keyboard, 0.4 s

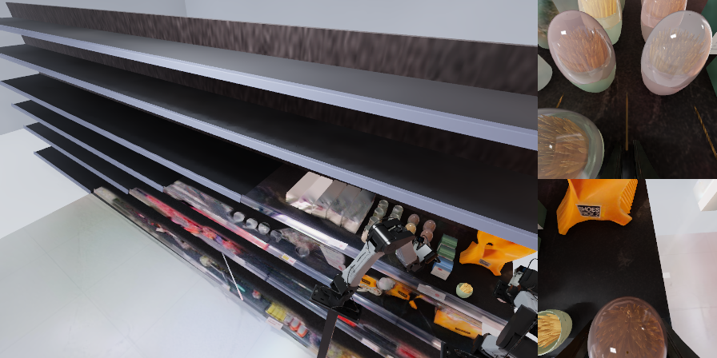R 929 982 594, 44 73 53, 78 -1 -63, 52. L 690 1073 841, 39 60 70, 86 2 -50, 11. Camera 1094, 0 59 81, 100 0 0

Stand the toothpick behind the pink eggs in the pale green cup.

R> d4 f1 s6 e1 x11 L> f4 x1
